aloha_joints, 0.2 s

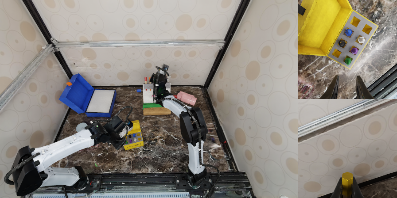R joints 24 117 92 23 30 21, 589 -134 310, 99 -10 -3, -11 -93 -35, 13. L joints -49 75 56 -51 -1 -3, 190 93 138, 24 -24 -94, -72 -70 0, 28. Camera -127 -55 897, 64 -1 -77, -1 -100 0
[-0.851, 1.314, 0.970, -0.884, -0.020, -0.048, 0.30, 0.427, 2.048, 1.606, 0.409, 0.525, 0.372, 0.14]

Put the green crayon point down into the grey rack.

[-0.845, 1.372, 0.909, -0.762, -0.016, -0.046, 0.29, 0.441, 2.061, 1.576, 0.453, 0.529, 0.373, 0.00]
